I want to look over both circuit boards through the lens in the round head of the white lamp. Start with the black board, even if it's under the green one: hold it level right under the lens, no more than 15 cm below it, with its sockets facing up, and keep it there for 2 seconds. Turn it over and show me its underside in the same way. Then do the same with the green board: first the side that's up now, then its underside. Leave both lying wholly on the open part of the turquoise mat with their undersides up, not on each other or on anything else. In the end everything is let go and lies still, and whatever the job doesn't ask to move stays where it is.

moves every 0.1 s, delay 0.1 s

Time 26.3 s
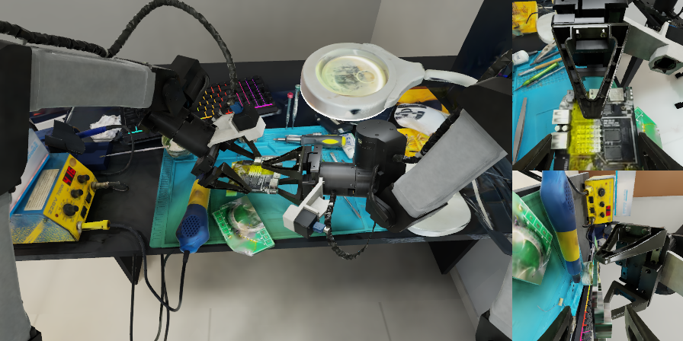C548 R506616346403515520485401504048 L502617347580558483480500402078

R500499500500500500488
R500499500500500500488
R500499500500500500488
R500499500500500500488
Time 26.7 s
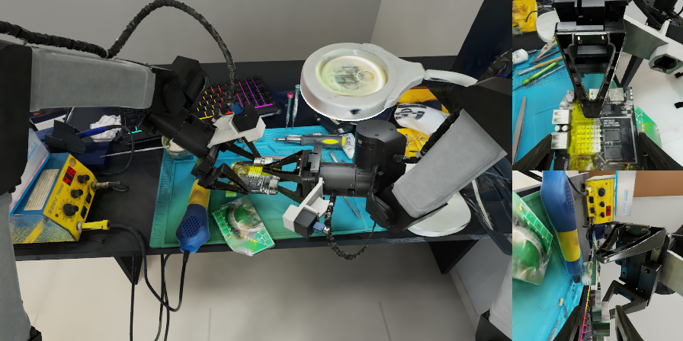C548 R506616346403515520485401504030 L502617347580558483480500402078

R500499500500500500488
R500499500500500500488
R500499500500500500489
R500499500500500500492
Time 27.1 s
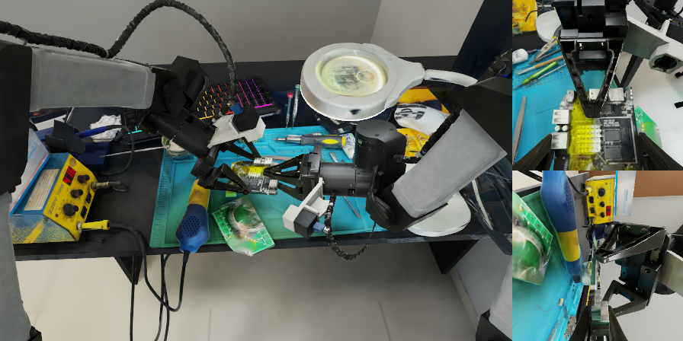C548 R506616346403515520485401504013 L501617347579558483480500402078

R500499500500500500494
R500499500500500500495
R500499500500500500495
R500499500500500500504 L500499500500500500515
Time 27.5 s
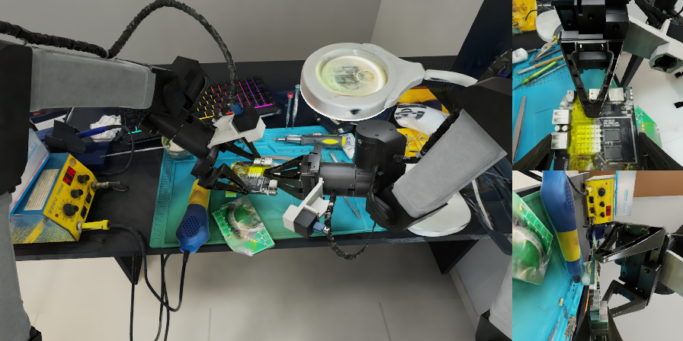C548 R506616346403515520485401504009 L501617347579559483480499402078

L501499500501500500515
L501499500500500500510
R500497500
R500497500
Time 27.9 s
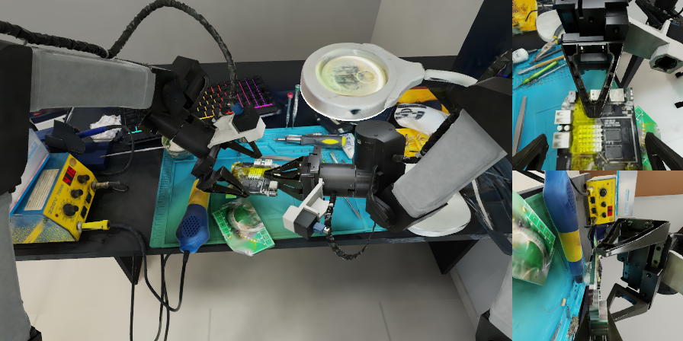C548 R506616346403516520485401505009 L501617347579558484480500402092

R500497500
R500497500 L498495501501500499500
R500496500 L495492501502499499500
R500496501 L490482503505497500500
R500497501 L484472504508496502500
R507495500 L484467505509495504500
R515494499501501501500 L486466504510496506500
